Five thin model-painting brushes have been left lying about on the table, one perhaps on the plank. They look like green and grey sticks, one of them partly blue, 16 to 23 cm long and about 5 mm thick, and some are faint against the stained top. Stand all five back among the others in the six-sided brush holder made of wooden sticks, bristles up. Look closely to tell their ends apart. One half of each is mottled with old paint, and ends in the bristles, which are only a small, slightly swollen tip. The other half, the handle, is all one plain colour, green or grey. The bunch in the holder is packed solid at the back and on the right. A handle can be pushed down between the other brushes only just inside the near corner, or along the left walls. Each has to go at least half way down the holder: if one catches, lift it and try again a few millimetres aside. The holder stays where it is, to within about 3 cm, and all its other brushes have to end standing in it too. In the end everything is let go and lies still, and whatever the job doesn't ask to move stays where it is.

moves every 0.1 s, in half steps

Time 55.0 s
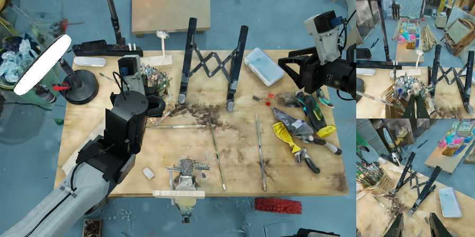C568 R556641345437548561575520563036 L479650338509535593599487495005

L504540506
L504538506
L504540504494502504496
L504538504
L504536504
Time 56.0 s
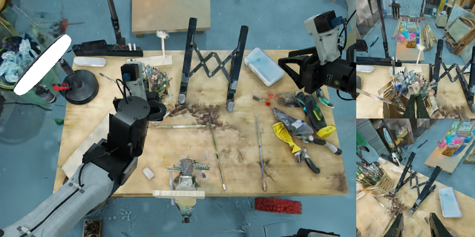C568 R556641345437548561575520563036 L479656338509536593599487495005

L504538504
L504534504
L504526504
L504522504
L504522504
L504520504
L504522504
L504522504
L504522504
L504522504
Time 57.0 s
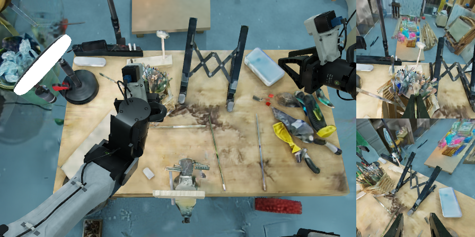C568 R556641345437548561575520563036 L479658339509536593599488496005

L504522504
L502516502
L502508500
hold
hold
L502502500500500500514
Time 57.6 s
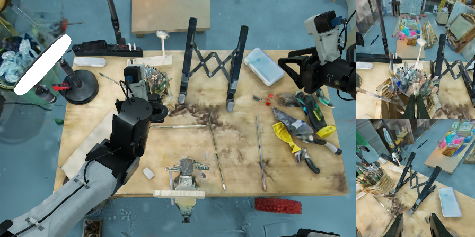C568 R556641345437548561575520563036 L479660339508538592599488496006

L502502500500500500510
L502502500500500500507
hold
hold
hold
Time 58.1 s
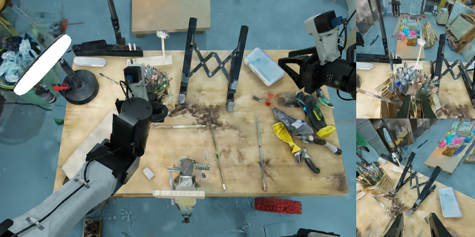C568 R556641345437548561575520563036 L480660339509538592599488495015

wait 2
L500494492
L499486486
L497468470
L492446456
L495426438502502502500
L495424426498504504500
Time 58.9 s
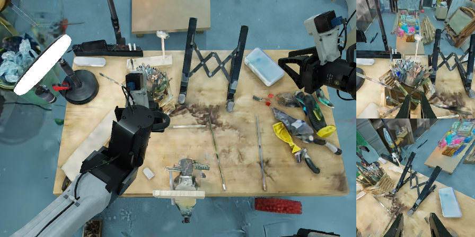C568 R556641345437548561575520563036 L480657330510543590599492493015

L507462424487516517500
L519490431481526525500
L531516443476534533520
L542522452474542535520
L554518460472548535509
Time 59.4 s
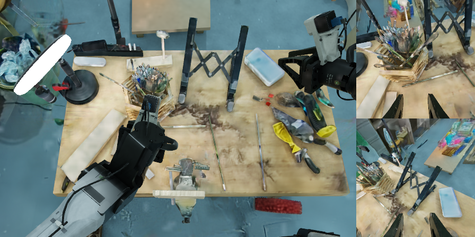C568 R556641345437548561575520563036 L483664315512565575596512475034

L560526467470550535500
L573524479468552537500
L583518490468552537500
L596508508472552533500
L601504521475550529500
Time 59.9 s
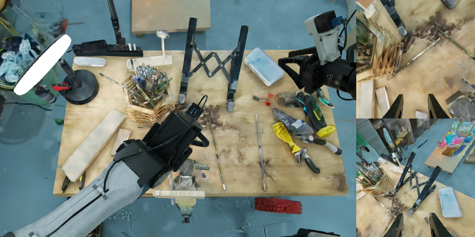C568 R556641345437548561575520563036 L497675311509586550577526441034

L597512530473548529500
L591522534473548529500
L572530535471548527500
L558534535467550525500
L540524540467550519500
